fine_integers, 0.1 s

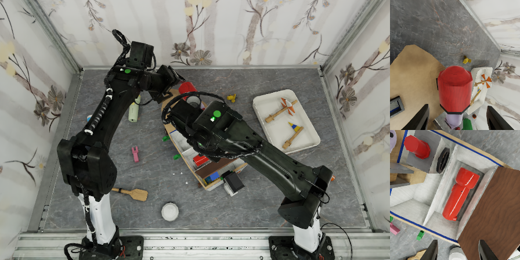R 270 -4 200, 23 -5 -97, -57 -82 -9, 45. L 497 101 199, 40 -59 -70, 31 -64 71, 69. Camera 2 36 858, 45 0 -89, 0 -100 0
26951,-372,19962,-29561,9358,-3643,4460,49737,10066,19942,23056,5804,3398,6925

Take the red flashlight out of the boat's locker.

27553,780,16979,-28708,12787,-1946,4518,49851,9987,19190,23122,5913,3253,7046
